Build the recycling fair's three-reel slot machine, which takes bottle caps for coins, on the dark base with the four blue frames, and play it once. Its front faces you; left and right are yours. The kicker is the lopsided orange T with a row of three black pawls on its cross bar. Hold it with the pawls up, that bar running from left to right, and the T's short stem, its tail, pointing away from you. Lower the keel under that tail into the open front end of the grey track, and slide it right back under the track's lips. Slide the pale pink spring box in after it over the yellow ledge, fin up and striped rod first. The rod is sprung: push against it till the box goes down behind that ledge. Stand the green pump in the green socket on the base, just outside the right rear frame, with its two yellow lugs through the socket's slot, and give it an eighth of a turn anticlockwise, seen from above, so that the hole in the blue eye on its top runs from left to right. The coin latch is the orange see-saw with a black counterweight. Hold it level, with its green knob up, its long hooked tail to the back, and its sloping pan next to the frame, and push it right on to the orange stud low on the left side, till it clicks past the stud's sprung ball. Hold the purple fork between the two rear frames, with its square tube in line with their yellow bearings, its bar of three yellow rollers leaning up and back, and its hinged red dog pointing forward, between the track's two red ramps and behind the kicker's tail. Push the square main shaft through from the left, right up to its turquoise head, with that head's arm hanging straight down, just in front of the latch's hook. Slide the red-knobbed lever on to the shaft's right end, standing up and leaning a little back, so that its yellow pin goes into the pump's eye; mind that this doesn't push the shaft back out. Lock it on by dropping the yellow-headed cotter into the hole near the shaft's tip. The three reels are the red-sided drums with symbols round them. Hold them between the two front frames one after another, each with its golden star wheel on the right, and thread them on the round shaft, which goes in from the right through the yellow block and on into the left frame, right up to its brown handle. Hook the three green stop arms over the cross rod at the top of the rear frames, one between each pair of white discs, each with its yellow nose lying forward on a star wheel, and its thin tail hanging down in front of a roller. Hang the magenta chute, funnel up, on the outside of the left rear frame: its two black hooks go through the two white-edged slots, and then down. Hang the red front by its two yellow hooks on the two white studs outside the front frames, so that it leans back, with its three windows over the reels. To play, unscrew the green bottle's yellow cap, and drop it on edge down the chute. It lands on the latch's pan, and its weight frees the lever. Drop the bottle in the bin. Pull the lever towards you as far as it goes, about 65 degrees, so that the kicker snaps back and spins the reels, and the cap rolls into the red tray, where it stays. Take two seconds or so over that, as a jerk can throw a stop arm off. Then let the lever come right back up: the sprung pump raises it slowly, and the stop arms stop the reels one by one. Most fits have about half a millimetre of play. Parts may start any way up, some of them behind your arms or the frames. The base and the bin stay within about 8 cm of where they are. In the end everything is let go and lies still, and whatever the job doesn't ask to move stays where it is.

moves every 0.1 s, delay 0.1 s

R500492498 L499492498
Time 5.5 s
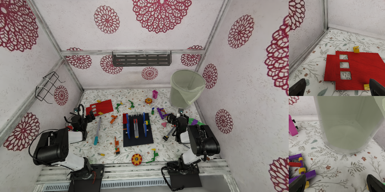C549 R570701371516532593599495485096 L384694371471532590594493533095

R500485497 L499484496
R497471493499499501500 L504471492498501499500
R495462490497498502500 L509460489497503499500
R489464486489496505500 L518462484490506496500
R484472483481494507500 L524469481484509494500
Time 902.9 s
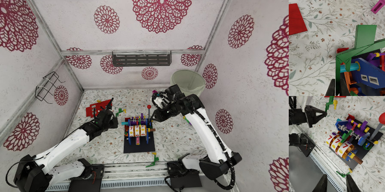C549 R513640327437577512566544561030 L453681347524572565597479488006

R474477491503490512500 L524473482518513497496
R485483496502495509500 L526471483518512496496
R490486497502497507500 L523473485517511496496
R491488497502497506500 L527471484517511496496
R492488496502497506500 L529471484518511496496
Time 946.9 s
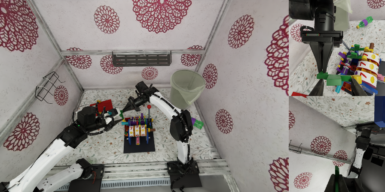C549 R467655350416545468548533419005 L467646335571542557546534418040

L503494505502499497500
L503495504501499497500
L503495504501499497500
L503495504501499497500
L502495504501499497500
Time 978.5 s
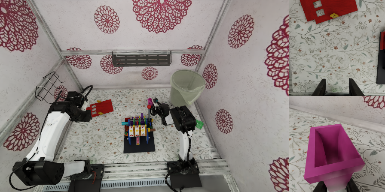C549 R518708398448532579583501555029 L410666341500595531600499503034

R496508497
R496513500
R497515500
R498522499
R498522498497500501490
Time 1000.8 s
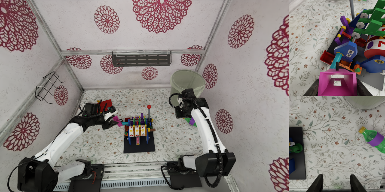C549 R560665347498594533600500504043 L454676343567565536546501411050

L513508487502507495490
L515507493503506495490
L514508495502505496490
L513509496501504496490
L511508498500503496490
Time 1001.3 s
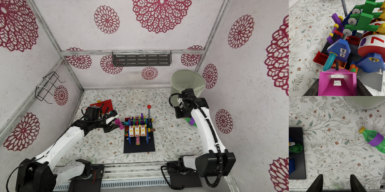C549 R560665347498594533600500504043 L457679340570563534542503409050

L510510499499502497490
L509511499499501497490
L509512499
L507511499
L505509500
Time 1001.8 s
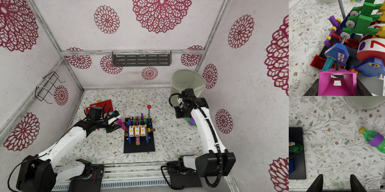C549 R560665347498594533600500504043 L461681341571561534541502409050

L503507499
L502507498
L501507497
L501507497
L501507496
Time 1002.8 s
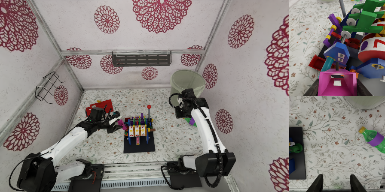C549 R560665347498594533600500504043 L461683341572561534542502409050

hold
L501500498
L501500498
hold
hold
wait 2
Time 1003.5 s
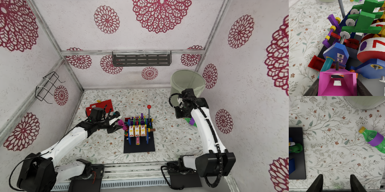C549 R560665347498594533600500504043 L462683341572561534541502409050

L501500499499501501490
L503500498
L502500498
hold
hold
hold
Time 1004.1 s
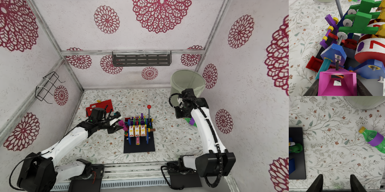C549 R560665347498594533600500504043 L463683340573561532540501408050

L499499501
L499499501
L499498501
L499498502
L499497503
L500497503
L500497503
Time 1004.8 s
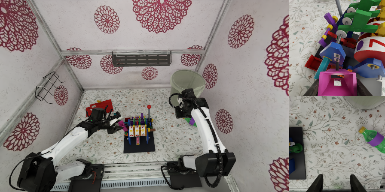C549 R560665347498594533600500504043 L462683340572561531540500408050

L500499502
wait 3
L499499503
L498499504
L498499503
hold
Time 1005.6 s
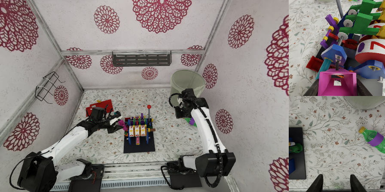C549 R560665347498594533600500504043 L463682340572561532540501408050

hold
hold
hold
hold
hold
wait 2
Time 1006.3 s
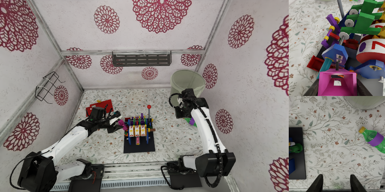C549 R560665347498594533600500504043 L462682341572562532540501408050

hold
L502499499
L503499499
L504499499
L506499499
L506499499
L507499499
L506499499
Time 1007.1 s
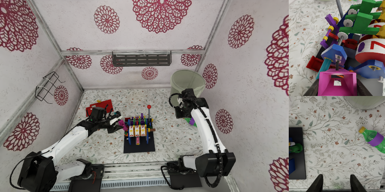C549 R560665347498594533600500504043 L463683340572562531539501408050

L505498499
L503499500501500499490
L503499501501501500490
L503500502501504500490
L504501503500506501490
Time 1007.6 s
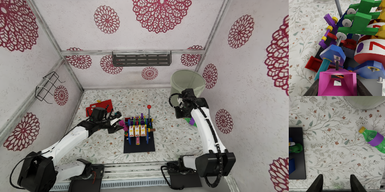C549 R560665347498594533600500504043 L463683340572562531539501408050

L505502502499509502490
L504502501499510502490
L505500499499510501490
L505499498500508501490
L506499497500508501490
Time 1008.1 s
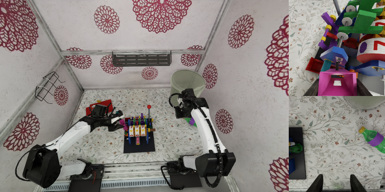C549 R560665347498594533600500504043 L464683342571566525532501405050

L507499497500508501490
L507499497499508501490
L507499497499507500490
L507499497499507500490
L508499497499507500490
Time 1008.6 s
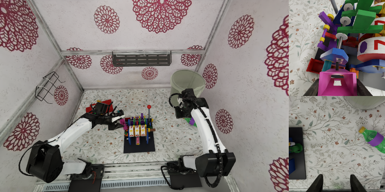C549 R560665347498594533600500504043 L464683343570568521526502404050

L508498497499507500490
L508498498499507500490
L507497498499507500490
L508497498500508500490
L507497497500506500490
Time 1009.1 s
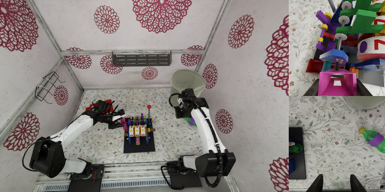C549 R560665347498594533600500504043 L464683343569571516522501402050

L507497497501505499490
L507497497501504498490
L507498497500503498490
L507498497500503498490
L506498497500503498490
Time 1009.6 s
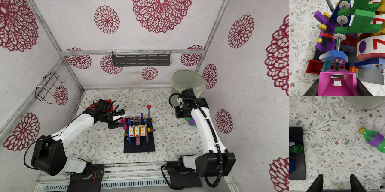C549 R560665347498594533600500504043 L465683343568572514519501402050

L506498497500503498490
L506498497500502498490
L506498497
L505498497
L505498496500501497490
L503498497500500497490
L500498497500499496490
L499498497500498496490
L497499497500497496490
L496499497500496495490
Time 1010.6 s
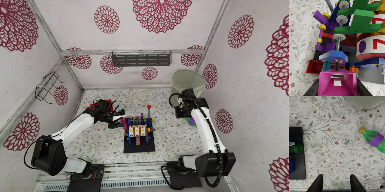C549 R560665347498594533600500504043 L465683343568572514519502402050

L495499497500495495490
L495499496500494495490
L497499494499494494490
L497498494499493494490
L497499495499492494490
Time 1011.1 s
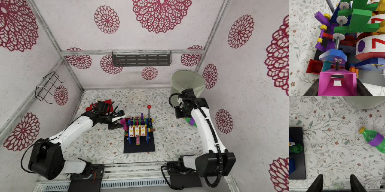C549 R560665347498594533600500504043 L464683342570569518522503403050

L496499496499492494490
L496500497499492494490
L494502497499491495490
L494502497499491495490
L494501497500491495490
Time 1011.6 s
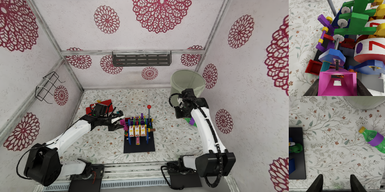C549 R560665347498594533600500504043 L464683341572565523528503404050

L494501497499491496490
L494501497499490496490
L494500497499490496490
L494500497500492497490
L495500498500494498490
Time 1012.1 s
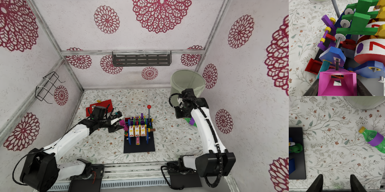C549 R560665347498594533600500504043 L464683340573562529536502407050

L495501499499496498490
L496503499499496499490
L496503499499497499490
L496503499500497499490
L496502500
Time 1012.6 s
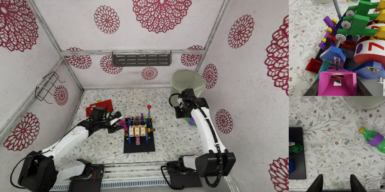C549 R560665347498594533600500504043 L464682340573561531537502407050

L497502500
L498502500
L498502499
L498502499
L498502499
L499502499
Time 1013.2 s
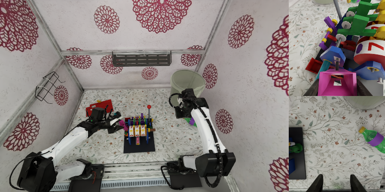C549 R560665347498594533600500504043 L463682340574560532538502408050

L499503500
L499503500
L499503500
L499502500
L499502500
L499502500
L499502500
L499502500
L499502500
L499502499
L499502500
L499502500
L500501500
hold
L502500501499499501490
L503499501
L503500503499501502490
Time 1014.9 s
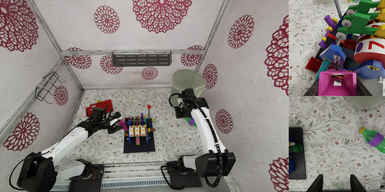C549 R560665347498594533600500504043 L463683340573561531539501408050

L503498506500502502490
L503496507501504502490
L505491509503506502490
L506487508505505500490
L505487506505504499490
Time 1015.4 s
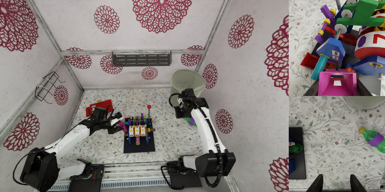C549 R560665347498594533600500504043 L463686339571566526537497407050

L505487505505503498490
L505487505505503498490
L505487505505502498490
L505488505504502498490
L504491503503502498490
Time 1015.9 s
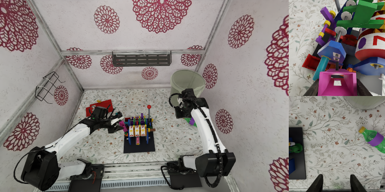C549 R560665347498594533600500504043 L463685340571565526535499406050

L503494502
L502497500
L502498500
L502498500
L501498500
L501498500
L501498500
L502498500
L502498500
L501498500
L501498501
L501498500
L502498500
L502498500
L501499500
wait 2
L501498500
L502498499
L503498499
L503497499
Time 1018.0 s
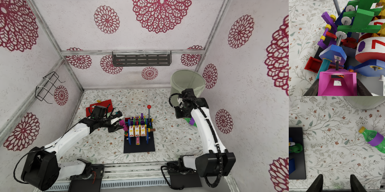C549 R560665347498594533600500504043 L464684341572564527534501406050

L502497499501501500490
L501500499500501501490
L501499500500502502490
L502499500500503502490
L502498500500504503490
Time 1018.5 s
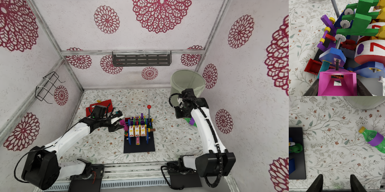C549 R560665347498594533600500504043 L464683341573563525533500405050

L501498499500503502490
L500499499
L500499498
L500499498
L500499498
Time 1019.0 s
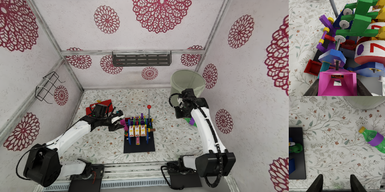C549 R560665347498594533600500504043 L465683341573564523530500405050

L500499498
L500499498
L500500500
hold
hold
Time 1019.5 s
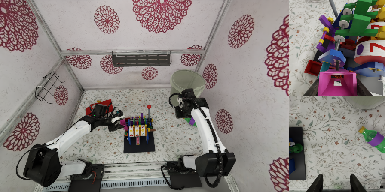C549 R560665347498594533600500504043 L465683341573565523530501405050

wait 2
L500500500500501500490
L501500501500502501490
L501500501500503502490
L502500501500504502490
L502500501500505502490
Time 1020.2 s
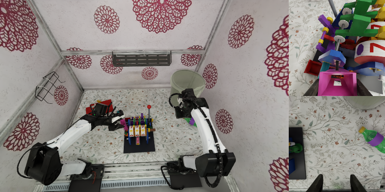C549 R560665347498594533600500504043 L465683342572566521528500404050

L502500501500505502490
L502500501501505502490
L502500501501505501490
L503500501501505501490
L503500501500505501490
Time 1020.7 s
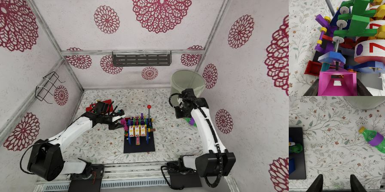C549 R560665347498594533600500504043 L465682342571568517523501403050

L503500501500505502490
L503500501500505502490
L503501501500505502490
L503501501500505502490
L503500501500505502490
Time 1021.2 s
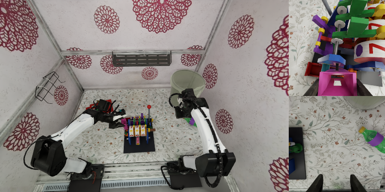C549 R560665347498594533600500504043 L466682343570571513517501402050

L502500501500505502490
L502500501501505503490
L502500501501505503490
L502500500501504503490
L502500501500503502490
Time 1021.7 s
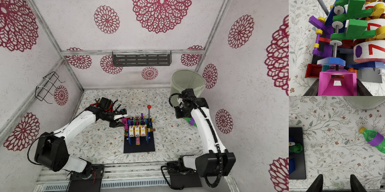C549 R560665347498594533600500504043 L467682343568573508511501401050

L502500501500503502490
L503501501500503502490
L504500500501503502490
L505500500501502502490
L505501500
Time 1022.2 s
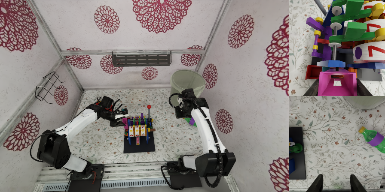C549 R560665347498594533600500504043 L468682344566575506508501400050

L506501501500502502490
L505501501
L503501501
hold
hold
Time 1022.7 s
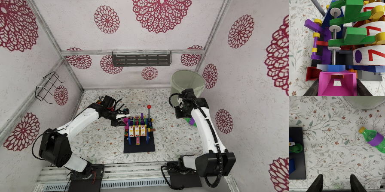C549 R560665347498594533600500504043 L469681344565576505506501400050

hold
L500502500500500500508
L500503500
L499505501
L499507501
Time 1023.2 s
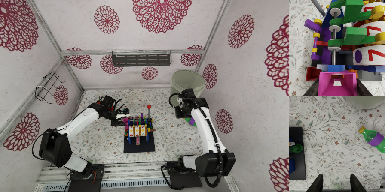C549 R560665347498594533600500504043 L469681344565576505506501400050

L499509501
L498510501
L499512501
L499514501
L499514501
L499513501
L498514501
L498514501
L499512500
L499509500
L498507500
L498507500
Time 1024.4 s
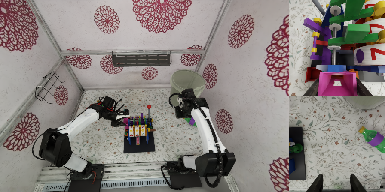C549 R560665347498594533600500504043 L469683344566575505506502400050

L498506500
L498505500
L498504500
L498503500
L499502500
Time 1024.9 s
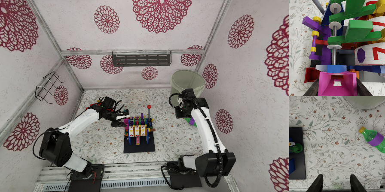C549 R560665347498594533600500504043 L469684344566575505506501400050

L499502500
L498501500500499500500
L498500500500500499500
L498502500
L498503500
L499503499
L498503500
L498503500
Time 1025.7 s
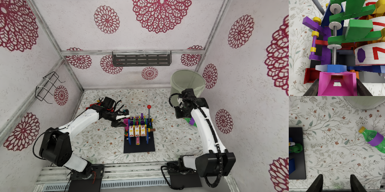C549 R560665347498594533600500504043 L470684344567574505506501400050

L498503500
L498503500
L498503500
L498503500
L498503500
L498503500500499501515
L498503500500499501515
L497503499499499502509
L497502497498499502500
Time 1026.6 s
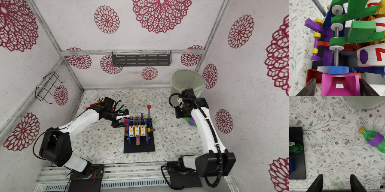C549 R560665347498594533600500504043 L470684345568573506506503400064

L496502496498499502500
L497502496498499502500
L497502496498499502500
L497502497498499502500
L497502497
L497501499
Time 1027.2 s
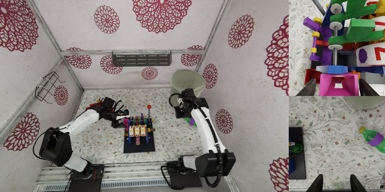C549 R560665347498594533600500504043 L470685344568574505506502400064

L498500500
hold
hold
hold
hold
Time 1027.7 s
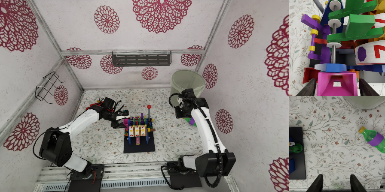C549 R560665347498594533600500504043 L469685344567574505506501400064

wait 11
L498496501
L496494501
L492488500
L488482500
L481473501
L477467500
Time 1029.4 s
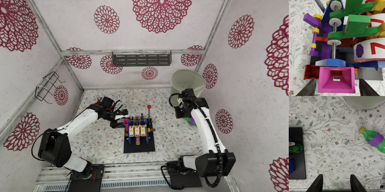C549 R560665347498594533600500504043 L467683344566575505507501400064

L471479505500500502493
L467494509498500504493
L467507511496499505500
L466515515495499506492
L465520518495499507492
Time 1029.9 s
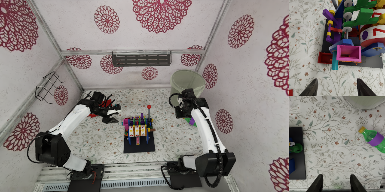C549 R560665347498594533600500504043 L453676349563577510513502401054

L464520520496498507500
L463520521497498508492
L463519521497498508492
L463519521497498508500
L462520521497498508492
